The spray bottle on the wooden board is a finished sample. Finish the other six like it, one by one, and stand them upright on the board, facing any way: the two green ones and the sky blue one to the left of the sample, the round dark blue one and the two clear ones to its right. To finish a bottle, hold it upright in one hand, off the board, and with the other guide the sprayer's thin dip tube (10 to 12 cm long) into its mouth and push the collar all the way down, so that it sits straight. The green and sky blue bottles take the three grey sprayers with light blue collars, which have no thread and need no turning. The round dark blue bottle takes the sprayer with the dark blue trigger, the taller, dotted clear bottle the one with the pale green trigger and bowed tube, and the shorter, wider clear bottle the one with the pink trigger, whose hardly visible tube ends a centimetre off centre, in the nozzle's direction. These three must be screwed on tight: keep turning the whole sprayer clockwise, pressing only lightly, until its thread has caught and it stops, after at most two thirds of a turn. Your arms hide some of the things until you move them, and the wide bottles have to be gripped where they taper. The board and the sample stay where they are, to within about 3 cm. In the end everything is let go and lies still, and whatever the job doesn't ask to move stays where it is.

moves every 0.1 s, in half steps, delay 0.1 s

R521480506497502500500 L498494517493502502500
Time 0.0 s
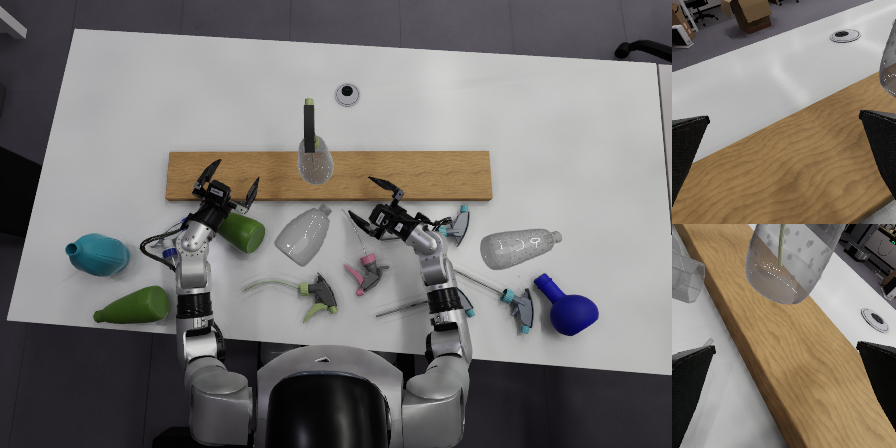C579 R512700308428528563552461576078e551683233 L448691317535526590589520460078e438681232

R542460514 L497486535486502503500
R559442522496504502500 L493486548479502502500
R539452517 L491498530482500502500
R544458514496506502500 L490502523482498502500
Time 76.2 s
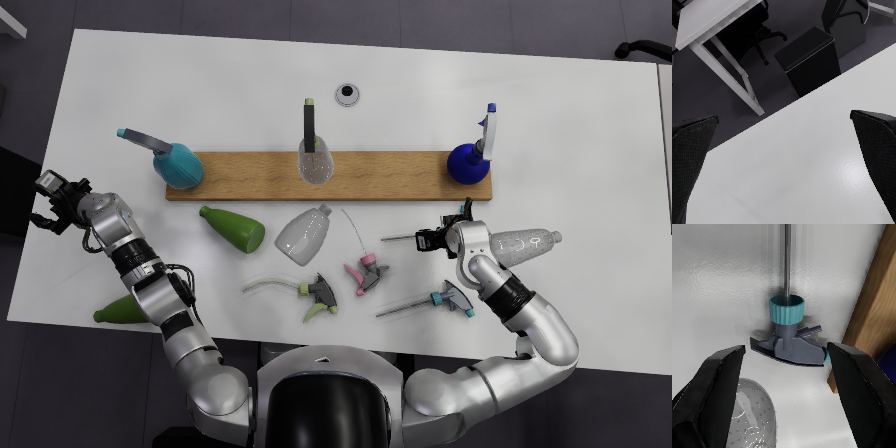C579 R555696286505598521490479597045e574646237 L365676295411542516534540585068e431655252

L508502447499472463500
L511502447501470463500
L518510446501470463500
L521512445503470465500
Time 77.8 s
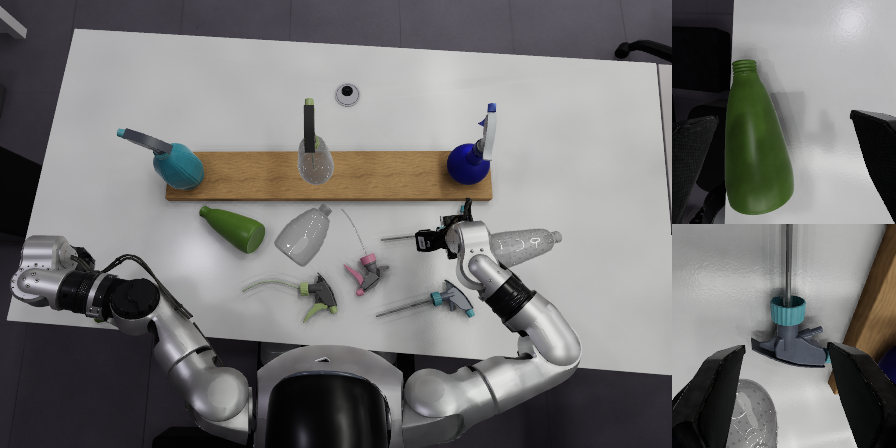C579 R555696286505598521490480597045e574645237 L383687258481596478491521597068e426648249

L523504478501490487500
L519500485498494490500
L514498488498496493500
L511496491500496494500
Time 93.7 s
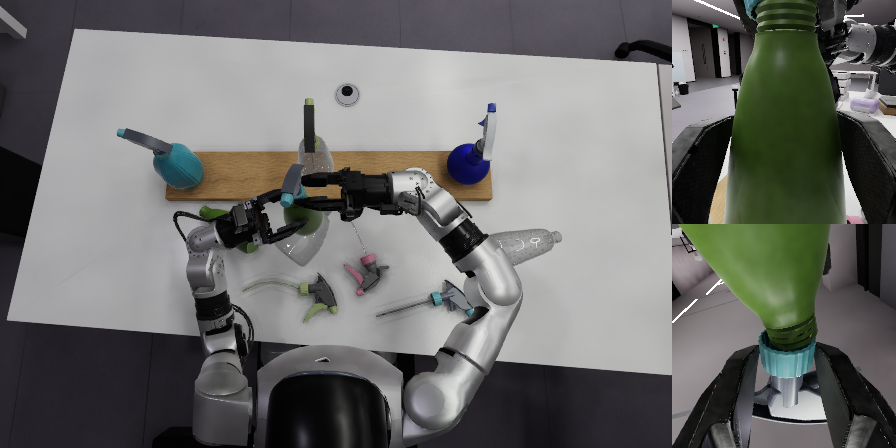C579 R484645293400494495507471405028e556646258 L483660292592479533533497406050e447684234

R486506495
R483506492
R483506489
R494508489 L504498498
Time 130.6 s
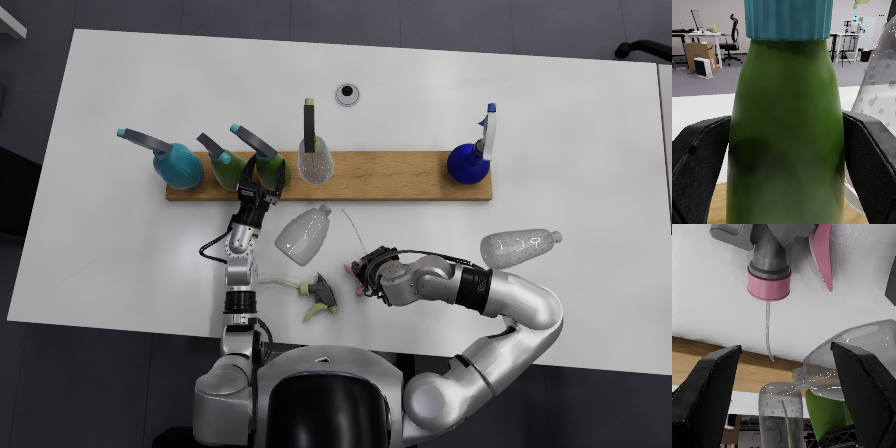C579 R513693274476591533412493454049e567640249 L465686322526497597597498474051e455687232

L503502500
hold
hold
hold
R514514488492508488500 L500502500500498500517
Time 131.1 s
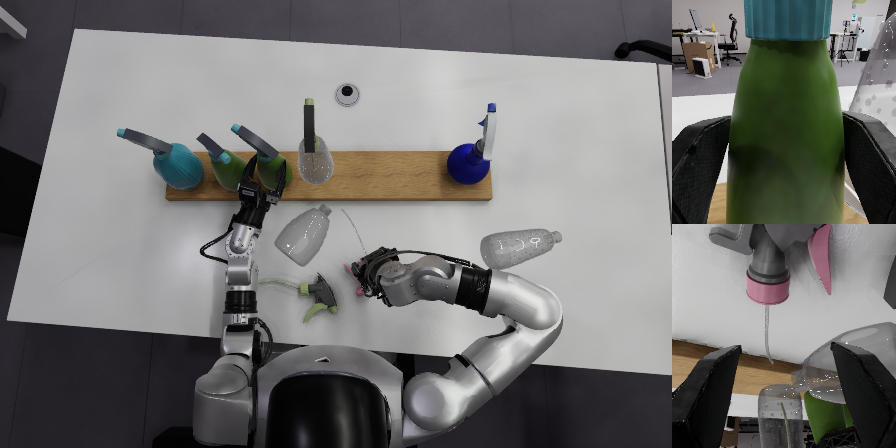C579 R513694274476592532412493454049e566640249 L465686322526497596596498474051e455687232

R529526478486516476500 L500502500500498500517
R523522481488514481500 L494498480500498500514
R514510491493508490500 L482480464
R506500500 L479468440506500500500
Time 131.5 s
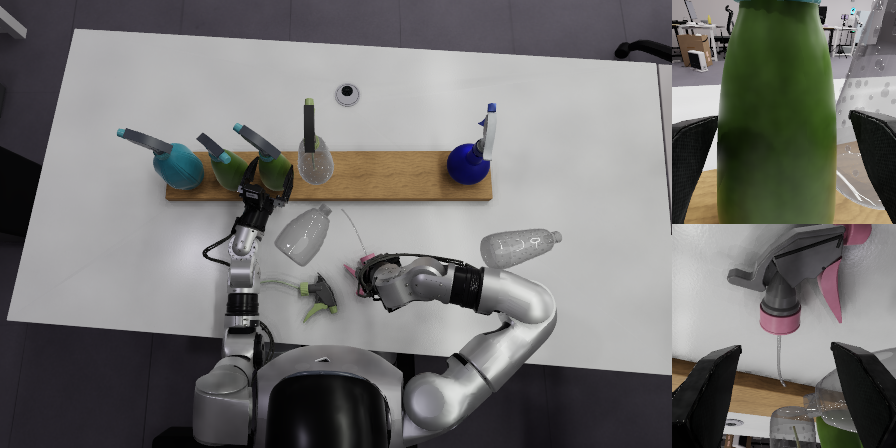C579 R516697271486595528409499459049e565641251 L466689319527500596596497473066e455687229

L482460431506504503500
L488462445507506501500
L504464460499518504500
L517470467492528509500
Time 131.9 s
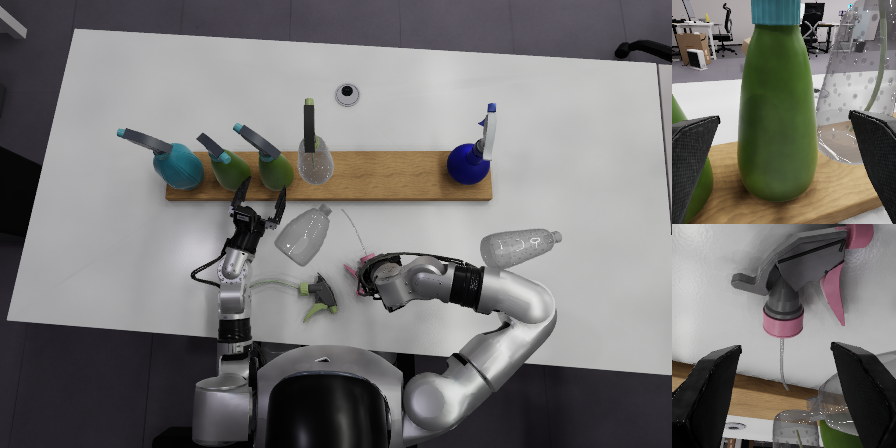C579 R516697271487595527408499460049e565641251 L464686309530502595595498470066e452689220

L528480466483534512500
L538488467481534512500
L544496470478534512500
L546498474478534512500
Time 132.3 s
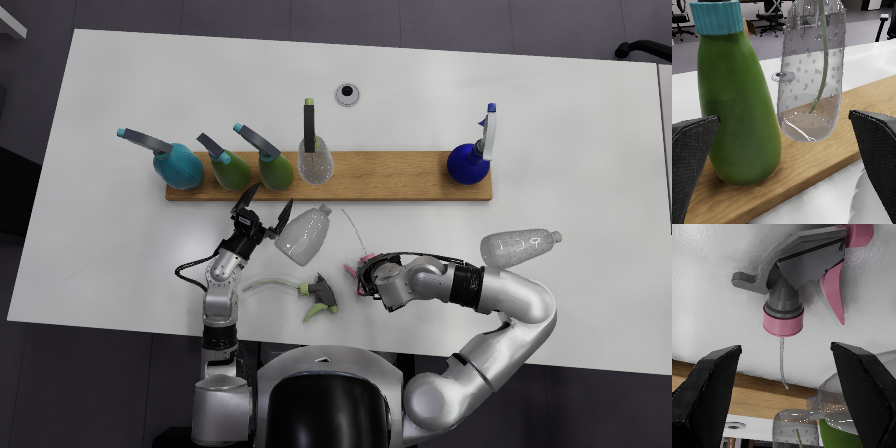C579 R516697271487595527408499460049e565641251 L469684303548515587588501452066e446687220

L545506481476534514500
L543510486474532514500
L539514493472530515511
L535516497469528515511
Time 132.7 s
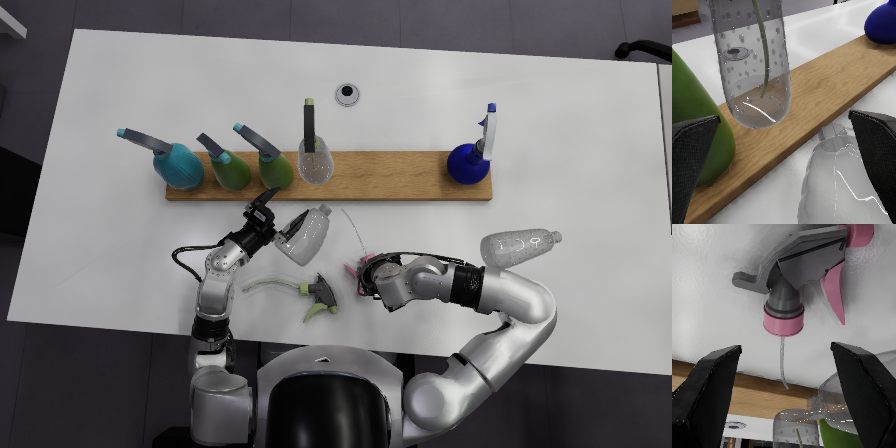C579 R516697271487595527408499460049e565641251 L477686300562532571575499434069e441684227

L528520502468524517506
L523522505467522518500
L519522506465520520500
L514522505465518520500
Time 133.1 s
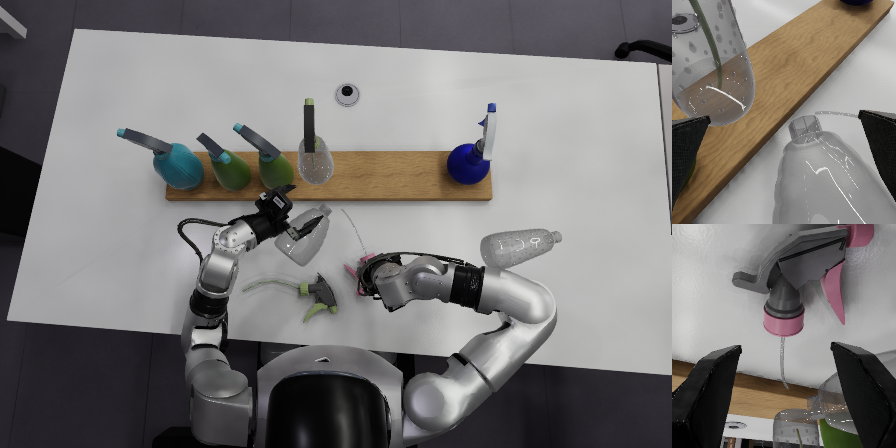C579 R516697271487595527408499460049e565641251 L484688301568551552564494423077e440678239

L510520501464516521500
L508518500464514521500
L504516498465512523500
L501516499464510524500
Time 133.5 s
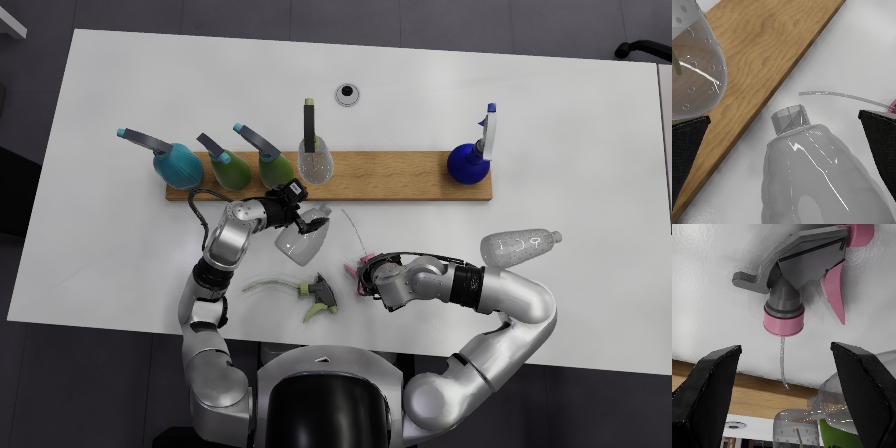C579 R516697271487595527408499460049e565641251 L487692301565570531555485418077e441670250

L500514497466508525500
L499512499466506525500
L497508497467502527500
L494506500469500531500
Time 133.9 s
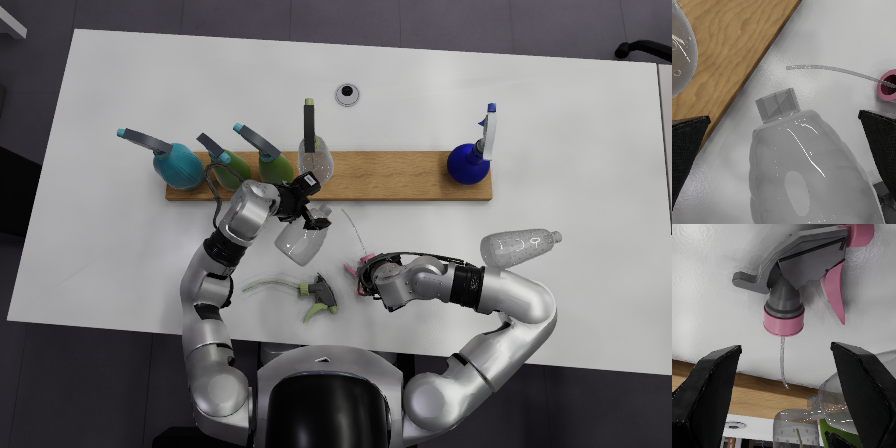C579 R516697271487595527408499460049e565641251 L489694299553584510553476418077e447660259

L494500500472494534500
L490498502473492535500
L487490499476484535500
L482484499479480535500
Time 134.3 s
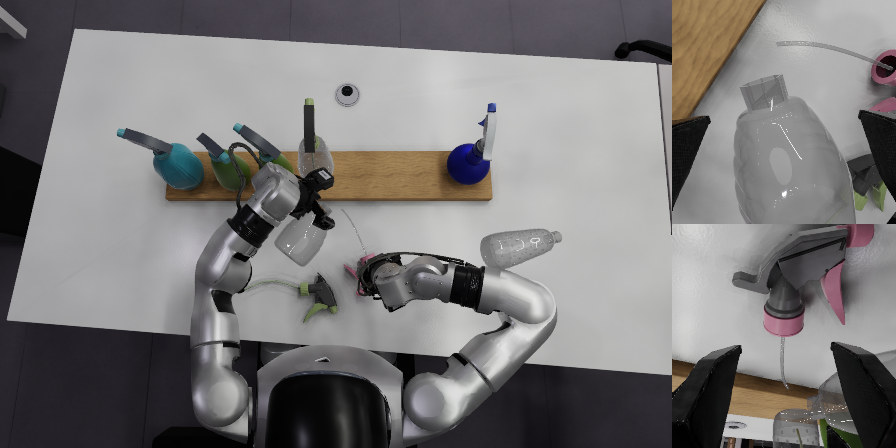C579 R516697271487595527408499460049e565641251 L490695297535593493558472423077e457650264

L477476501483472530500
L473472502487470526500
L475476507494474519500
L478478509499478513500
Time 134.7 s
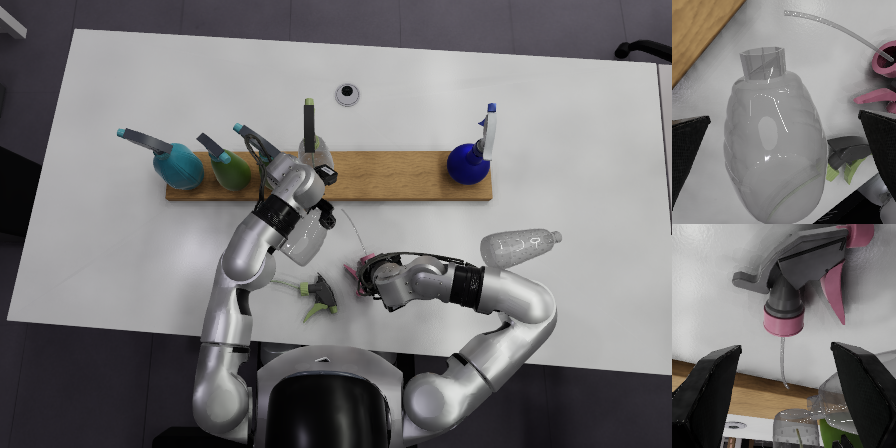C579 R516697271487595527408499460049e565641251 L488692296520597485572475435077e468643265

L481478512502482507500
L481476512503482506500
L482478513503484506500
L482476513503484506500e517480497
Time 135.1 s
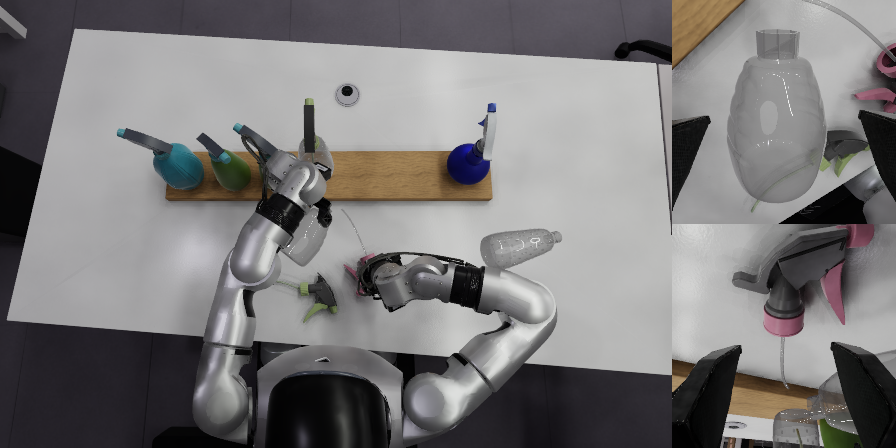C579 R516697271487595527408499460049e565641251 L485690295516597484579477443077e471641265

L481478515505484507500
L490482510504490501500
L496488510504496501500
L498488511
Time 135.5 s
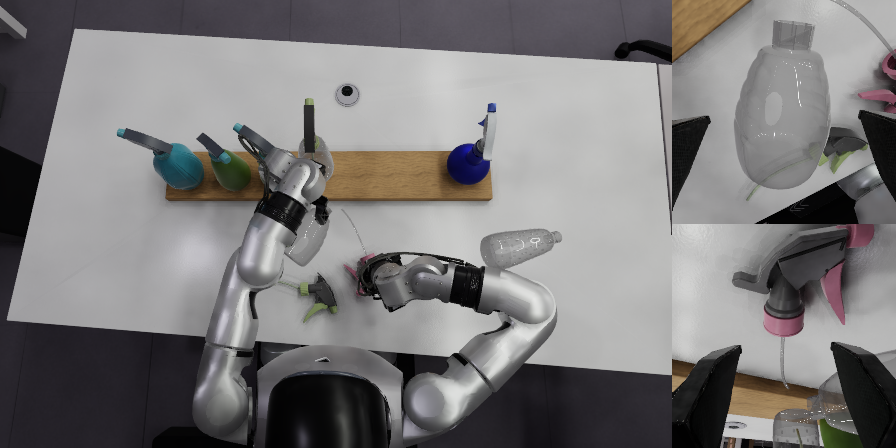C579 R516697271487595527408499460049e565641251 L483688296513598484583480448077e473640264

L496486513506498500500
L493486513507498498500
L496490510
L502494504
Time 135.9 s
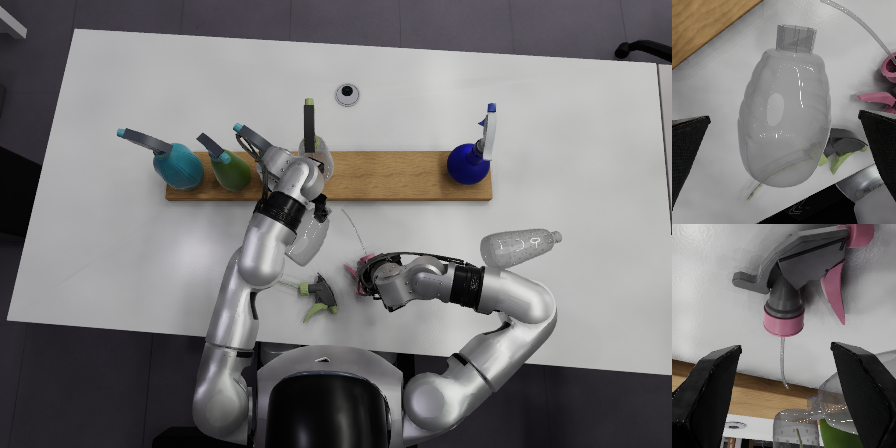C579 R516697271487595527408499460049e565641251 L483687297514598486584481449077e473639264

L504498501
hold
hold
hold
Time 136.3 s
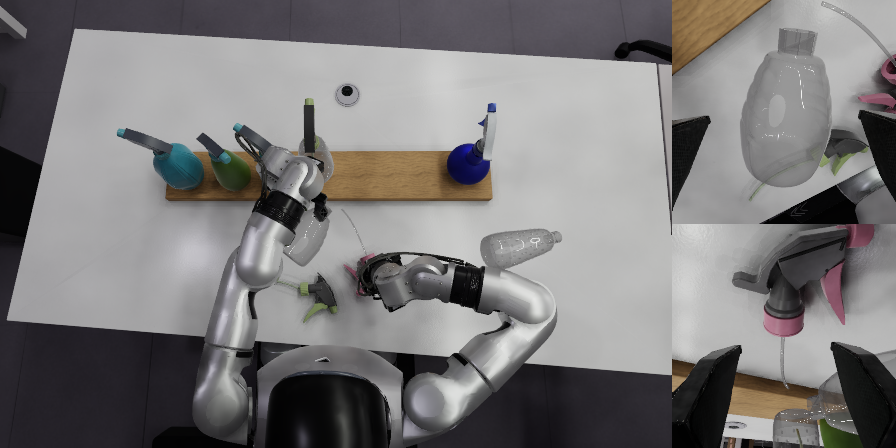C579 R516697271487595527408499460049e565641251 L483687297514598487584481449077e472639264

hold
hold
L503516494499508501500
L505530488499514501500
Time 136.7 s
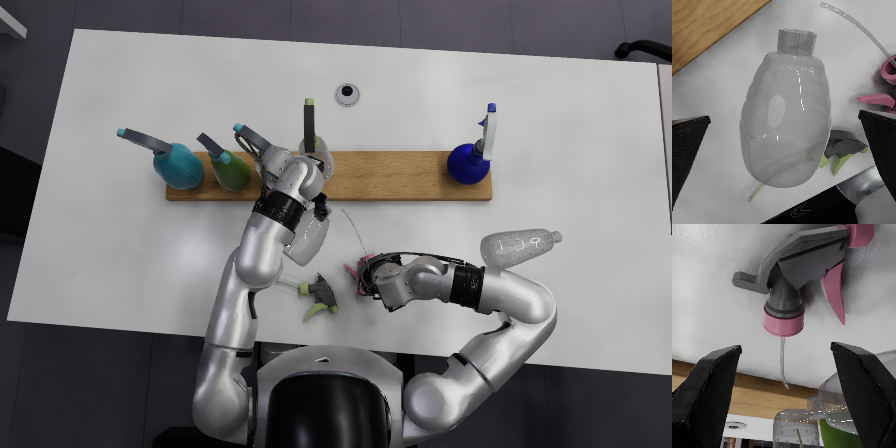C579 R516697271487595527408499460049e565641251 L483687297514598487584481448077e472639265

L509536484499518499500
L511530485499514499500
L511522488500510497500
L508520491499506499500
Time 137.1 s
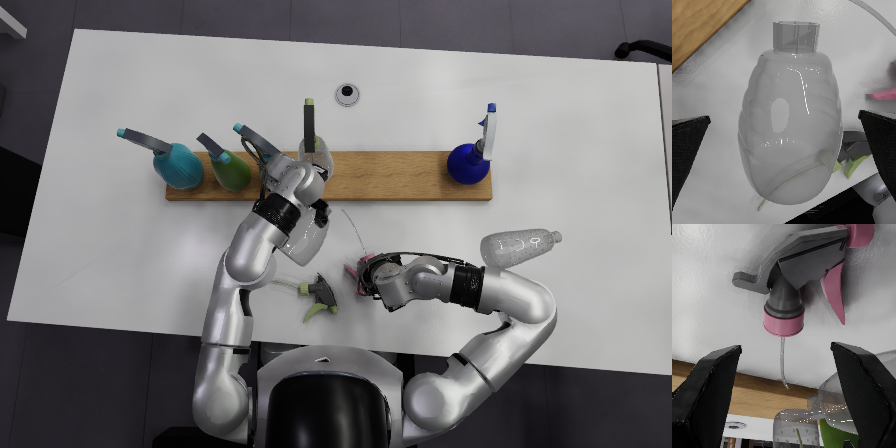C579 R516697271487595527408499460049e565641251 L483692295512598486579482442077e469641265

L508518491
L507518493
L505520491499504499500
L507520490
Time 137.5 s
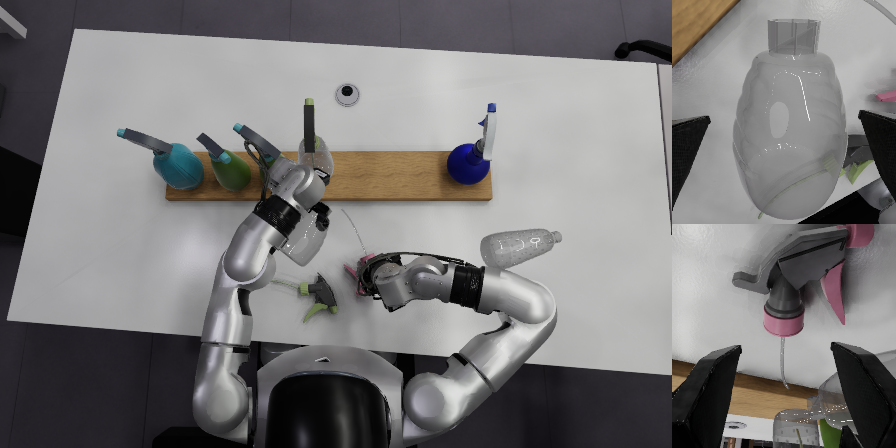C579 R516697271487595527408499460049e565641251 L484695295512598485578482440077e468643265

L507512493
L504506496
L503502497
L503502497
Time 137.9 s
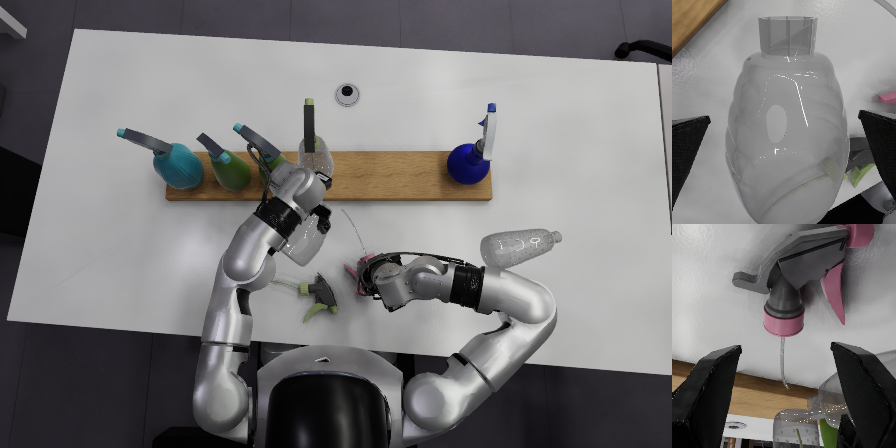C579 R516697271487595527408499460049e565641251 L485697294512598485577481439077e467645265

L501504496
L503504497
Le497492500
Le499492501
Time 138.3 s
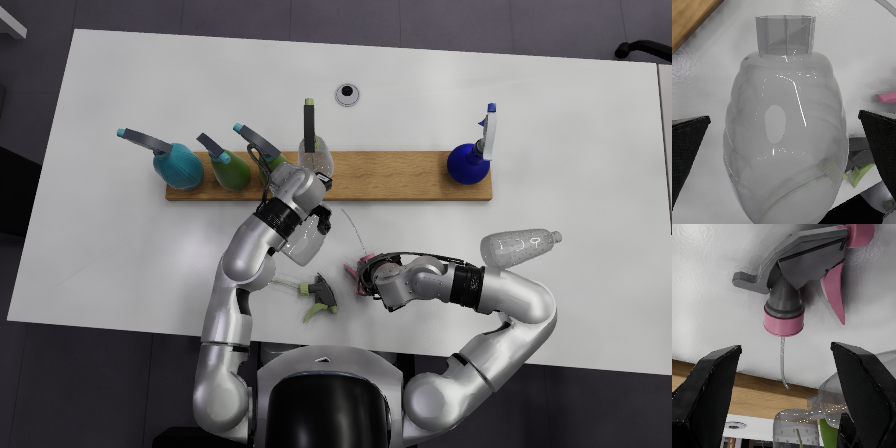C579 R516697271487595527408499460049e565641251 L484697294512598485577481439077e467645265

L503500497
hold
hold
hold
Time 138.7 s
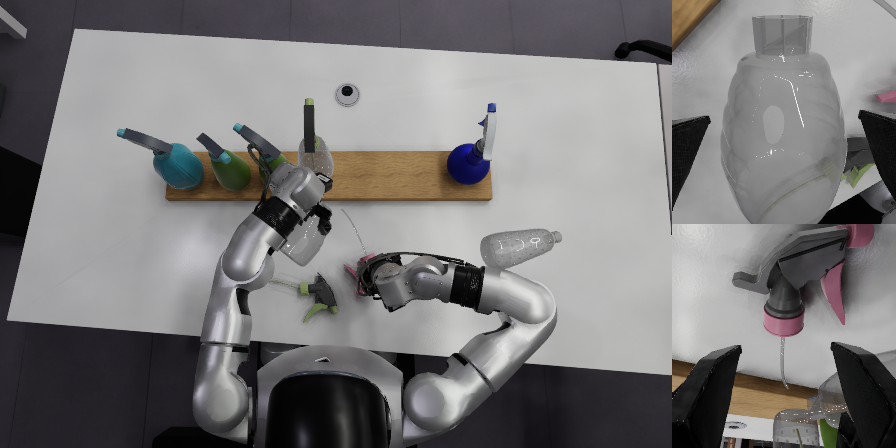C579 R516697271487595527408499460049e565641251 L485697293513598484577480439077e467644265

hold
hold
hold
hold
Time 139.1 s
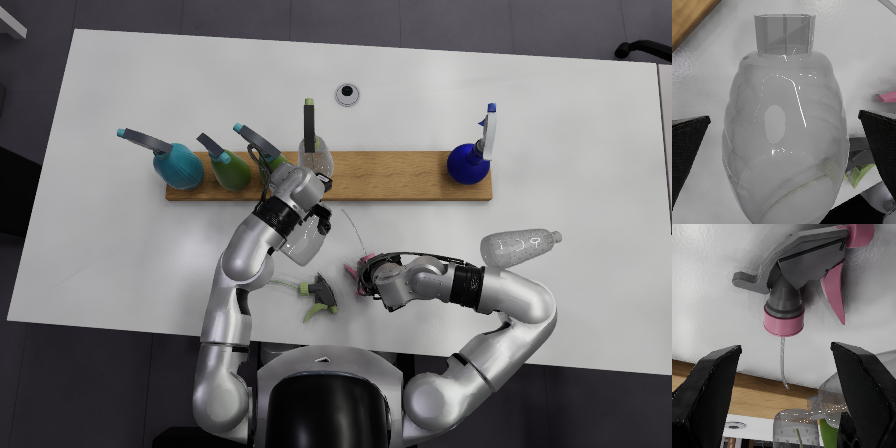C579 R516697271487595527408499460049e565641251 L485697293512598484577481439077e467644265

hold
R499526504499504499500 L501514496
R496550510497506497500 L501530490
R496562516499506499500 L505540486
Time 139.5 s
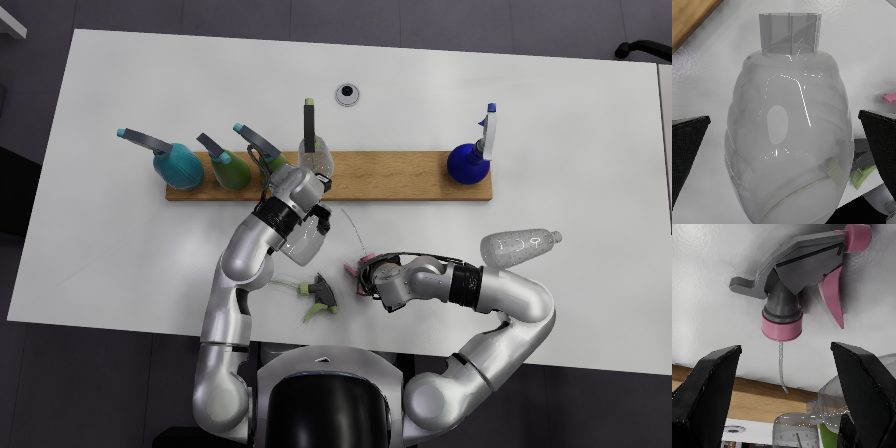C579 R516699271488596525408499461049e565642251 L484699293511598485577482439077e467645265

R498558520 L508538488
R498546517 L508522494
R496538516 L508508497
R498522511501500499460 L507500498501502499460
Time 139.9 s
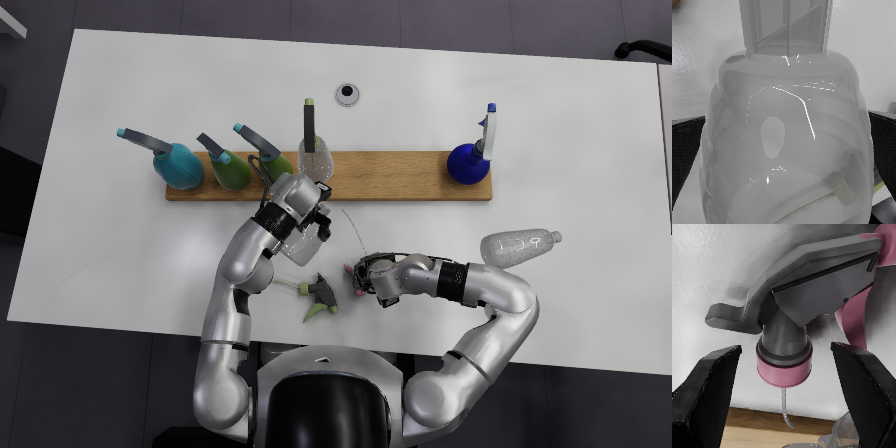C579 R515709273489596525407499463049e562648253 L484704291512598484578481440077e465649265

R500510506500500500460 L506502497501502499460
R499502501500500500464 L504502498501502499460
R500502500500500500468 L504502498499502499460
R499502499500498500468 L501502499500502500460
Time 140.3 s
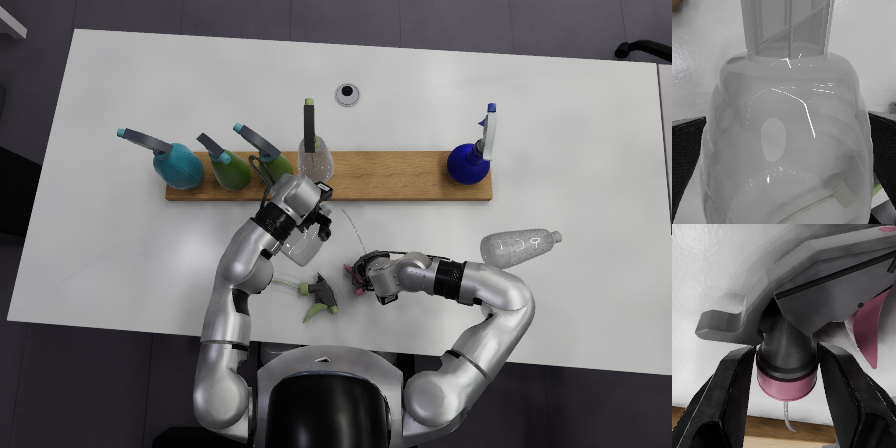C579 R515710274489596525407499463032e561649253 L485704291513598485577481439074e465650265

R499502499500498500468
R500478497499500501490 L501480501
R500454497499502501490 L503458503500500497490
R498446490488514508490 L509458505501508484490
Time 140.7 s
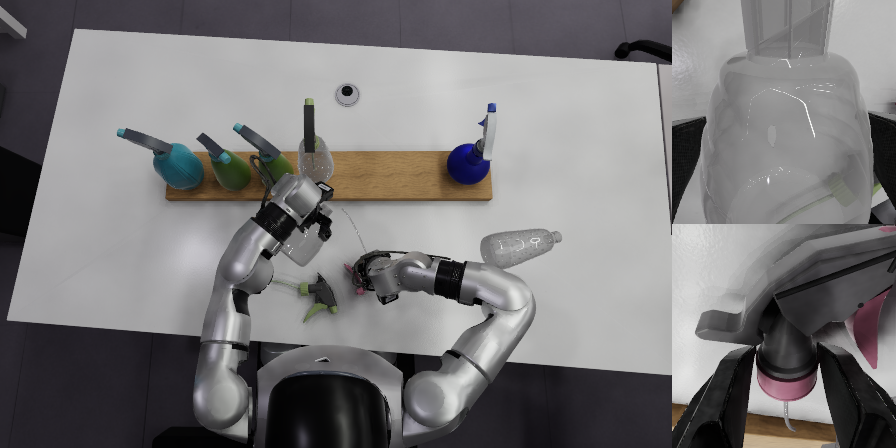C579 R516709274490596526407500463032e562648253 L485703292512598486577482439074e464649265

R492454482478526512490 L519472504500516470490
R492462479471532517490 L524486503501524463490
R488462481470534518490 L528488502503526462490
R488460483470534518490 L527488500504524463490
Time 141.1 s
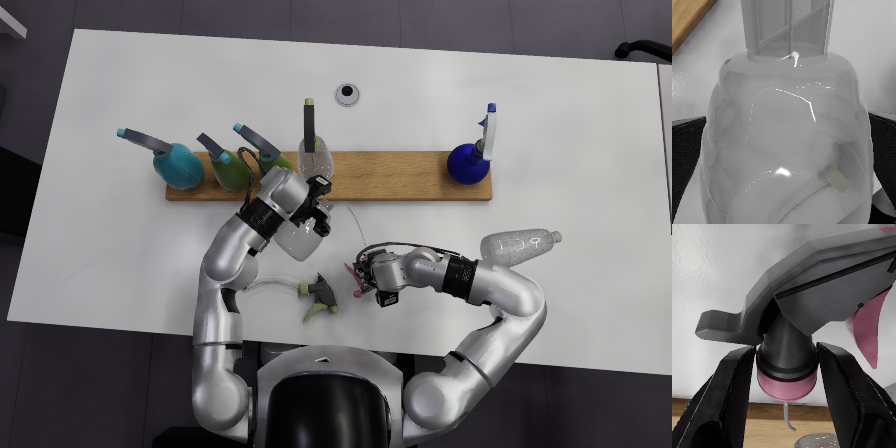C579 R516702272487598516403491477032e563644252 L486698293525596485568472433074e459646265

R485458484471536519490 L528486499504524460490
R485456484470536521490 L528482496506524459490
R485454484470534521490 L528478493506524459490
R484452485468532520490 L529476489507524460490
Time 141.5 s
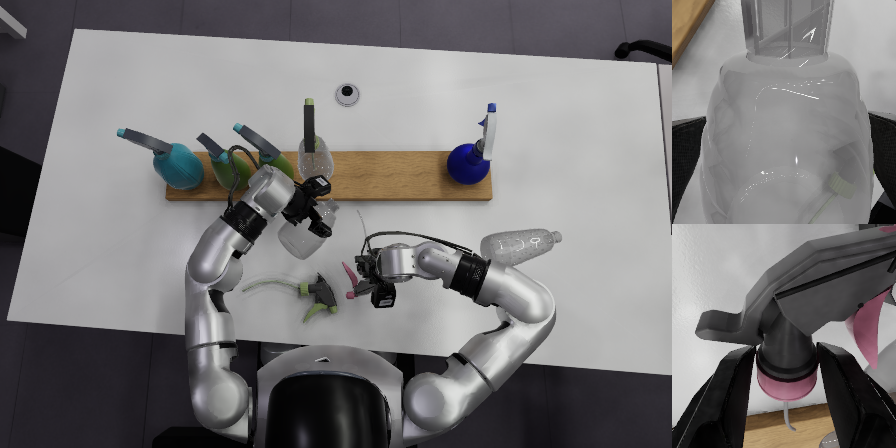C579 R514695269479598502402479499032e565641251 L489698293542589483552461424074e453648264

R484452485468532520490 L532472489508524459490
R483450487468532520490 L529470486510522457490
R484450488470534521490 L528468485508522456490
R484448488468532522490e511498485 L528466482510522457490
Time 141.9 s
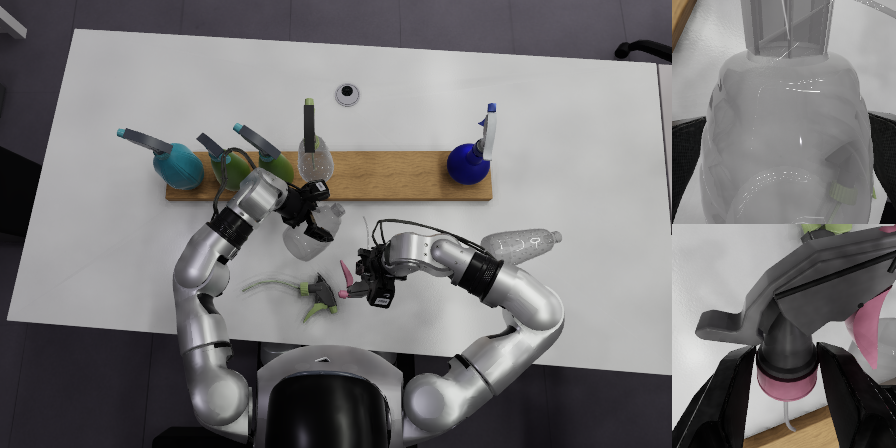C579 R513688266468594489407471522032e566638249 L492696291558579480532455417073e447651262

R485448489467532521490e512500484 L529464481511522456490
R484446491467530521490 L526462478511520456490
R487444493467530521490 L526460475512520454490
R490444493467530521490 L524456474514518456490
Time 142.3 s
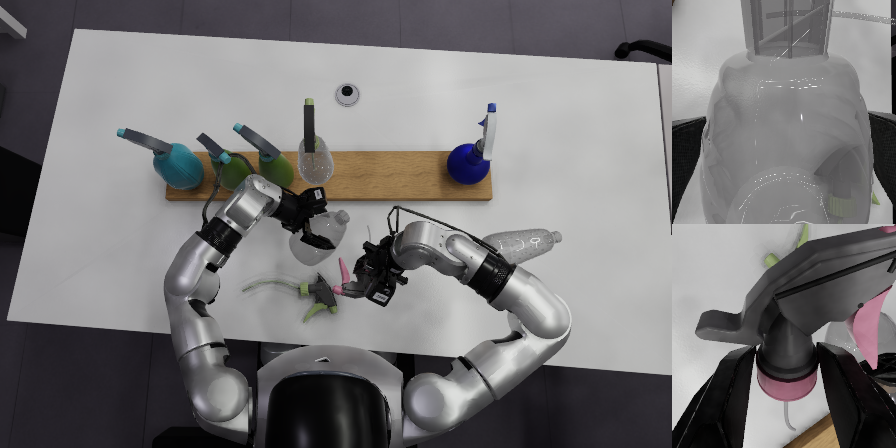C579 R511681264455587478416468544032e568638247 L495693287572565476512454412073e442655259

R488444495468530522490 L524456471514518456490
R488442495465528523490 L523454469515518454490
R490442496465528523490 L523454467515518454490
R493440499465526523490 L517452464515516454490
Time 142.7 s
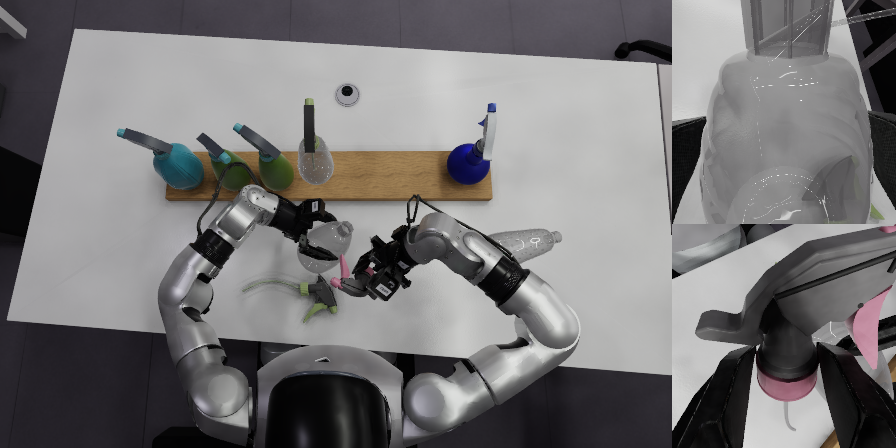C579 R510673263442576470429471564032e570636244 L498690282582549472493460409073e439659256

R494438497465526523490 L517452461515516454490
R496434499464524524490 L513456457515514454490
R496434499461522524490 L510458454515514454490
R497432500461518524490 L502462450515516454490
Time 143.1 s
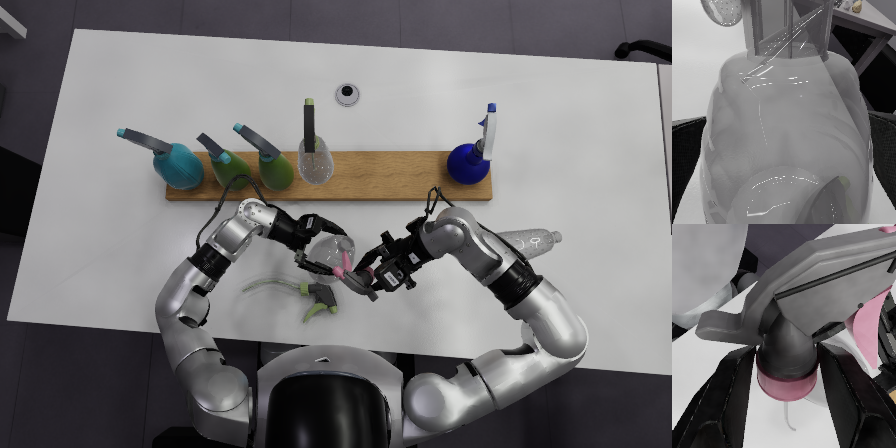C579 R510665262429561465443479579032e571635242 L501686274589531467476470408073e436664251

R497430500461518527490 L499464448515516454490
R497430500464514527490 L495468449515516457490
R496438499468510525490 L494472451514514461490
R496448499474506519490 L493476461511512467490
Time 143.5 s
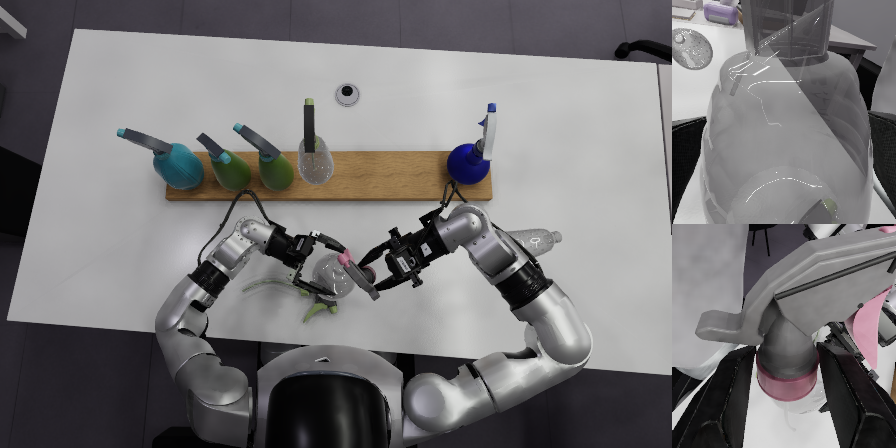C579 R510655262419542460452491587032e572635241 L501683265591512460463483409073e434669245

R496458499481504518490 L492482468509508476490e494504486
R497466500485504513490 L493486475508506480490e494500492
R497470500489502512490 L493490478504506481490
R497474500490502510490 L496488480502506483490
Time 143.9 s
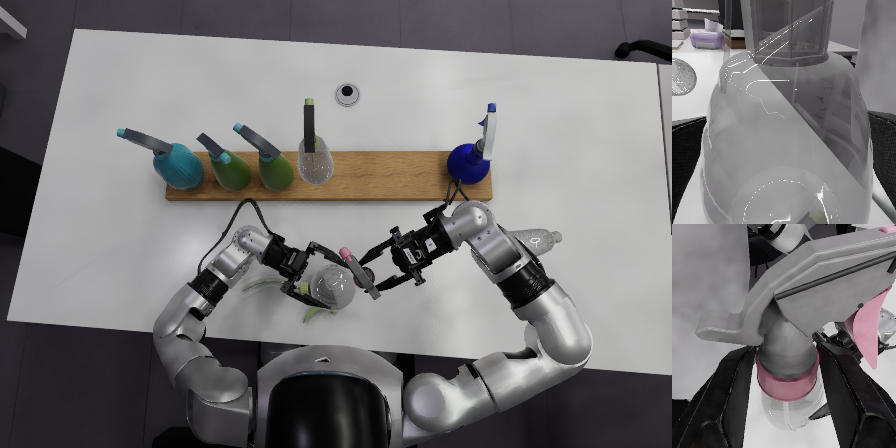C579 R509650261415531457455498589032e572634241 L499682260590504456457493410073e433671242

R497474500490502510490 L494490483501504484490
R497474500490502510490 L494492483502504486490
R497476500490502510490 L494492483502504486490
R499480501495502509490 L495490487501504487490
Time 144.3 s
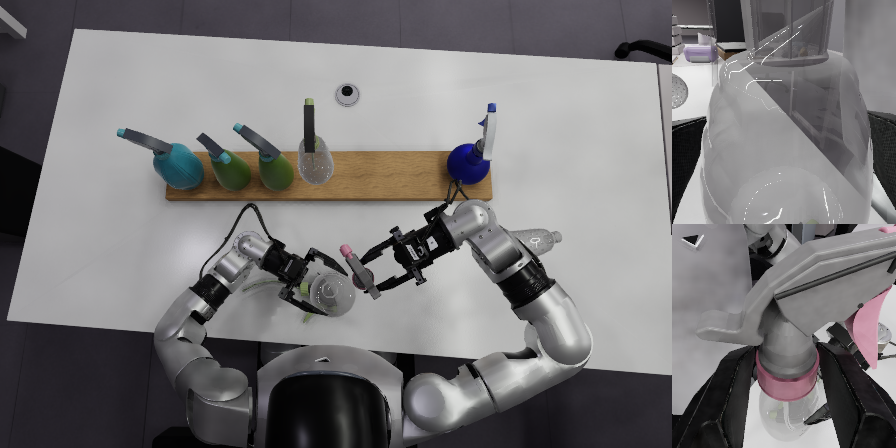C579 R508648261413524456455502589032e572634241 L498682257589499454453497412073e433672240

R499486501497502506490 L497492494500502492490e494494503
R501490501 L499490499500500494490e495492506
R501490501 L499492501
R501490501 L501492501497498494490
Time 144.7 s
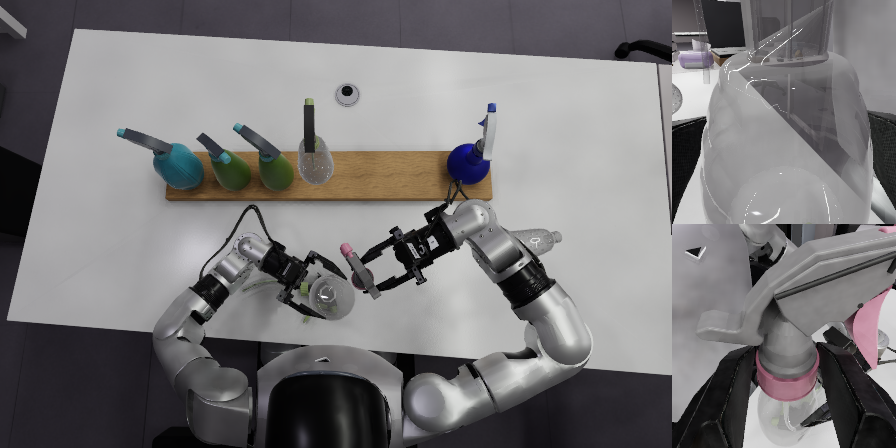C579 R508647261413522456456503590032e572634240 L498682255588497452452499412073e432672240

R500490500 L500490500
R500494500 L499492501
R500496500 L499496501
hold
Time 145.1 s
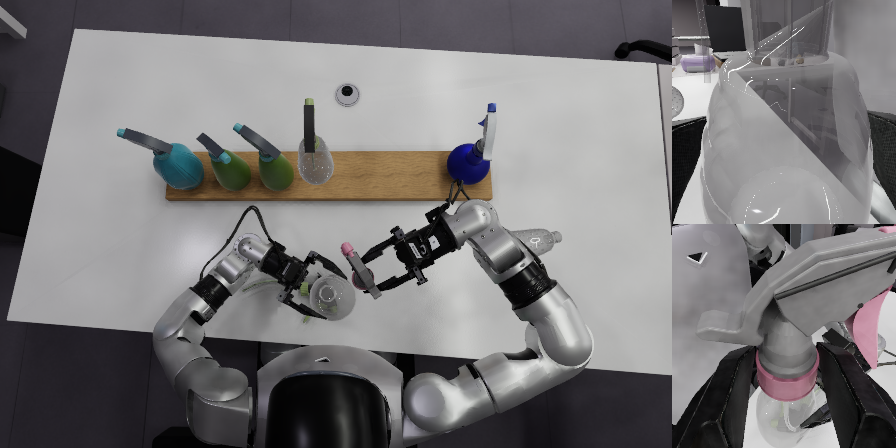C579 R508646261412521457456503590032e572634240 L498681255588495452452499412073e432672240

hold
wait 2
R491474492 L500500500
R484446482503500497490
R479436478
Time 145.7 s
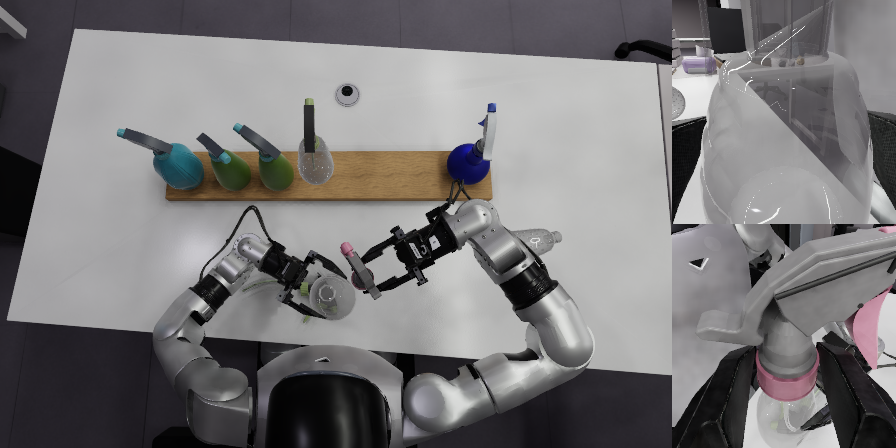C579 R508643260412521457456502590032e572633240 L498681256588495453452499412073e432672240

R466448474501500496490 L501498499
R452458472
R452478475 Le493488507
R460494479 Le495486509
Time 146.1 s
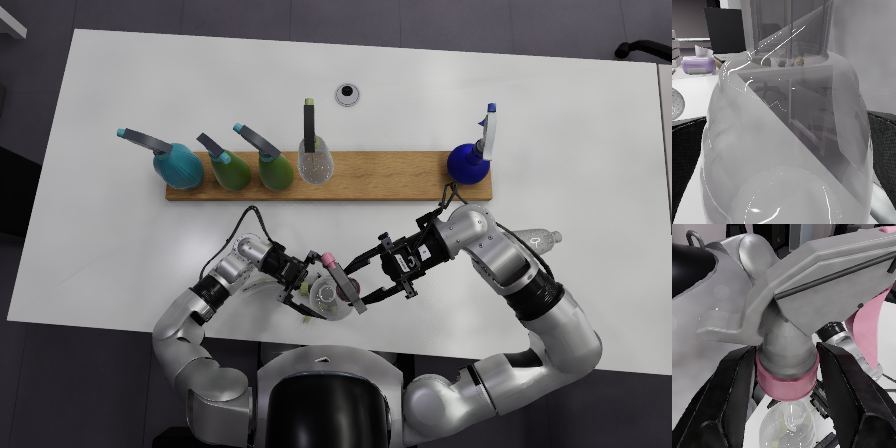C579 R502634256413524457456501590032e571629240 L498680255588495452452499412073e432672240

R477516490
R487528493
R493544499500496500490 L500500500499500501490
R494556503501492499490 L501498499
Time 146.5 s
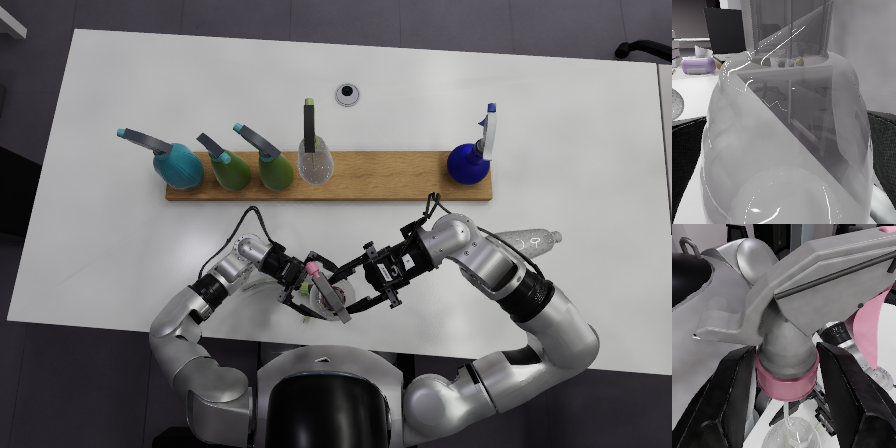C579 R498635253413522456456503590032e570630241 L498680255588494452452499412073e432670241

R494570503501484499490 L503494494499504501490
R494574500503480497490 L503490491500508500490
R497558500503484497490 L501492493501506501490
R500550500503488497490e492534517 L500494492500506500490
